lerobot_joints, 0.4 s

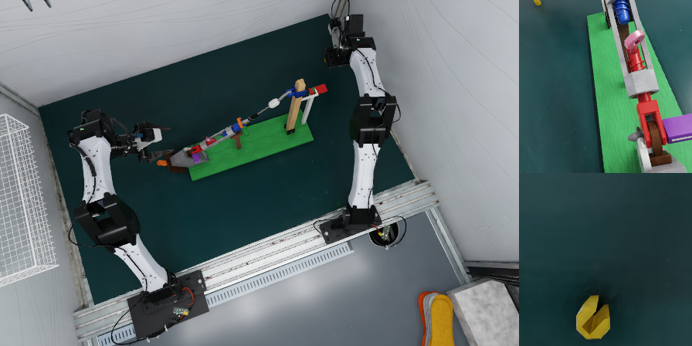R joints -19 144 129 -47 -7 -13, 571 -476 50, 47 -3 -88, -6 -100 0, 41. L joints 0 129 113 -82 65 110, 418 156 169, -5 -91 -42, -97 14 -19, 63. Camera 9 12 1093, 23 -8 -97, -34 -94 0
{"right_j1.pos": -18.9, "right_j2.pos": 144.1, "right_j3.pos": 128.6, "right_j4.pos": -47.4, "right_j5.pos": -7.0, "right_j6.pos": -13.3, "right_grip.pos": 45, "left_j1.pos": 0.3, "left_j2.pos": 128.9, "left_j3.pos": 113.1, "left_j4.pos": -82.4, "left_j5.pos": 64.7, "left_j6.pos": 110.5, "left_grip.pos": 69}

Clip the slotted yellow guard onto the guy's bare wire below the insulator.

{"right_j1.pos": -18.0, "right_j2.pos": 146.7, "right_j3.pos": 131.0, "right_j4.pos": -45.1, "right_j5.pos": -7.0, "right_j6.pos": -12.3, "right_grip.pos": 45, "left_j1.pos": 0.3, "left_j2.pos": 128.9, "left_j3.pos": 113.1, "left_j4.pos": -82.4, "left_j5.pos": 64.7, "left_j6.pos": 110.5, "left_grip.pos": 70}
